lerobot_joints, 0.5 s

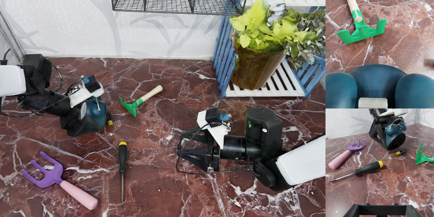R joints 23 113 37 54 -53 -12, 320 -26 75, 21 95 -22, 97 -24 -10, 57. L joints 5 119 78 -36 42 67, 427 227 43, 22 -65 -73, -93 -37 4, 88. Camera 25 37 570, 64 -1 -77, 0 -100 2
{"right_j1.pos": 22.6, "right_j2.pos": 113.3, "right_j3.pos": 36.7, "right_j4.pos": 54.0, "right_j5.pos": -53.4, "right_j6.pos": -12.5, "right_grip.pos": 62, "left_j1.pos": 4.8, "left_j2.pos": 118.9, "left_j3.pos": 78.1, "left_j4.pos": -36.0, "left_j5.pos": 41.6, "left_j6.pos": 66.6, "left_grip.pos": 95}

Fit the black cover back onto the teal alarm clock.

{"right_j1.pos": 22.1, "right_j2.pos": 116.6, "right_j3.pos": 36.6, "right_j4.pos": 67.4, "right_j5.pos": -57.6, "right_j6.pos": -9.1, "right_grip.pos": 60, "left_j1.pos": 4.8, "left_j2.pos": 118.9, "left_j3.pos": 78.1, "left_j4.pos": -36.0, "left_j5.pos": 41.6, "left_j6.pos": 66.7, "left_grip.pos": 76}
